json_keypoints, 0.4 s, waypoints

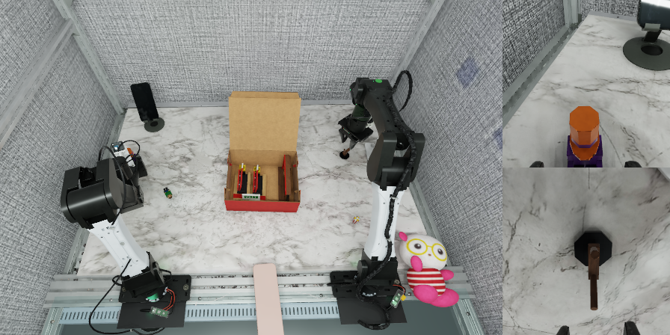R 454 -330 92, 0 0 -100, -82 -58 0, 30. L 432 456 52, 89 29 -35, 31 -95 0, 48. Camera -144 30 856, 55 -1 -84, -2 -100 0
{"right": {"points": [454.2, -329.3, 211.7, 474.9, -315.3, 91.7, 434.1, -344.0, 91.7]}, "left": {"points": [325.2, 421.1, 94.7, 442.4, 423.6, 52.1, 421.3, 488.3, 52.2]}}

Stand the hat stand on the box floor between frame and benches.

{"right": {"points": [453.7, -326.5, 171.8, 474.6, -312.0, 51.8, 433.5, -341.3, 51.7]}, "left": {"points": [325.1, 421.1, 94.5, 442.3, 423.3, 51.9, 421.1, 488.5, 51.9]}}
